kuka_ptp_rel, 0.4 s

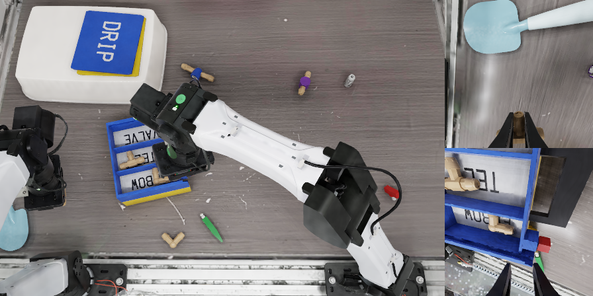R joints 58 126 115 -76 -13 37, 201 88 106, -16 17 -97, 33 -92 -22, 25. L joints 5 72 45 -66 -14 -97, 167 358 74, -8 23 -97, 98 21 -3, 14. Camera -8 -7 851, 33 1 -94, 0 -100 -2

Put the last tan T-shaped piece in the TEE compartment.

R: PTP_REL {A1 -8.39, A2 -17.83, A3 -24.17, A4 2.10, A5 2.03, A6 -12.89}
R: GRIP(23.7)
L: PTP_REL {A1 -14.37, A2 1.81, A3 6.89, A4 -2.41, A5 -0.27, A6 5.92}
L: GRIP(0.0)
